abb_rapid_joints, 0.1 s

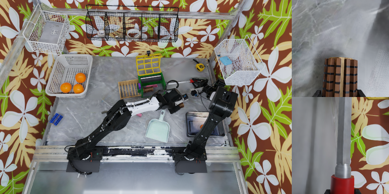R joints -28 127 66 29 -67 -114, 488 -385 69, 72 66 -20, 23 5 97, 24. L joints -61 145 121 -28 3 7, 299 -254 39, 26 -56 -79, -94 -35 -6, 36. Camera -161 -26 981, 49 -2 -87, 0 -100 2
T_ROB_R: MoveAbsJ [-28.1,126.8,65.7,28.7,-66.8,-113.5], vmax, fine, tool0;
T_ROB_R: g_MoveTo 24.1;
T_ROB_L: MoveAbsJ [-60.6,144.7,121.3,-28.3,2.8,7.2], vmax, fine, tool0;
T_ROB_L: g_MoveTo 36.5;

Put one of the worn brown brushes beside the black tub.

T_ROB_R: g_MoveTo 17.9;
T_ROB_L: MoveAbsJ [-60.4,145.7,120.0,-26.7,2.2,6.8], vmax, fine, tool0;
T_ROB_L: g_MoveTo 31.3;
